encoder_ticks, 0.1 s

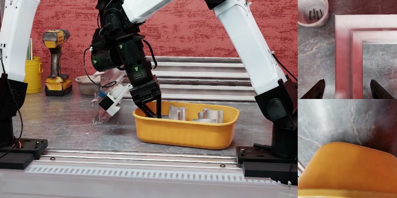R joints 67 120 90 -78 8 -28, 149 -24 54, 1 -36 -93, 99 11 -3, 28. L joints -28 109 93 -51 -12 -25, 415 123 146, 43 0 -90, -1 -100 -1, 67. Camera -870 -114 351, 96 10 -24, 10 -99 0
2808,3412,3066,1164,2144,1728,28,1733,3294,3111,1469,1914,1760,67

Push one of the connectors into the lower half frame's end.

2801,3407,3049,1190,2147,1721,27,1735,3296,3093,1499,1916,1758,68
